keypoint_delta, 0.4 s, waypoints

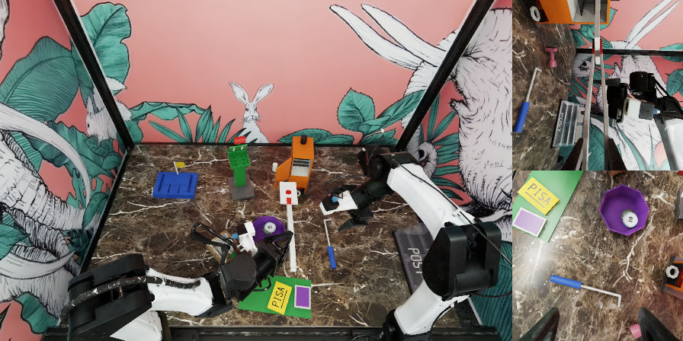R 242 715 426, -48 88 -5, -29 -11 95, 74. L 94 685 342, 69 5 72, 2 -100 5, 21. Camera 887, 1 77 64, 100 -2 0

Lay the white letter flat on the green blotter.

R499509493505488469498509478 L453504479473555520467528514
